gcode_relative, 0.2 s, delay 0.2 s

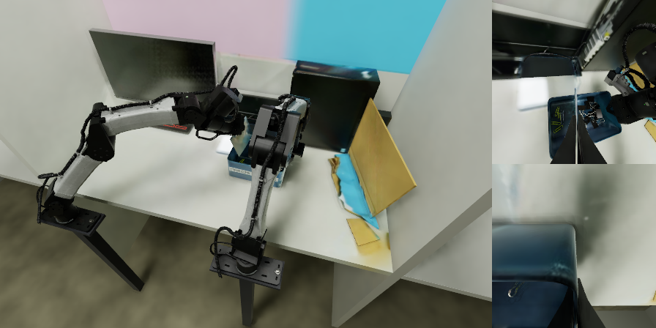R 368 -357 68, -10 1 -99, -4 -100 -1, 2. L 383 -187 195, 68 -35 -64, -20 -93 30, 2. Camera -280 -387 767, 65 18 -74, 26 -96 0

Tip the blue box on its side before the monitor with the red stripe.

T1 G91 G1 X0.0 Y0.0 Z0.0 A0.0 B0.0 C0.0 S0.0
T2 G91 G1 X0.2 Y-0.4 Z7.8 A-0.9 B-0.5 C0.1 S0.0
